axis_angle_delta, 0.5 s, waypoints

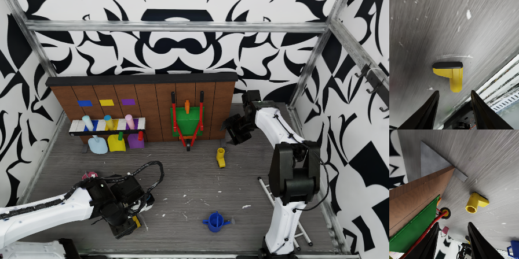R 439 -197 135, 26 44 -86, -76 -47 -46, 53. L 123 156 59, 4 -4 -100, -83 -55 -2, 59. Camera -127 -58 870, 63 -2 -78, 0 -100 2

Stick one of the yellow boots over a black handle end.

right position: -1.7 -1.2 -2.9; rotation: 0.13 0.90 -0.42 27.5; gripper: 5.8
left position: -0.5 0.5 0.2; rotation: 0.71 0.70 -0.08 1.1; gripper: 6.0
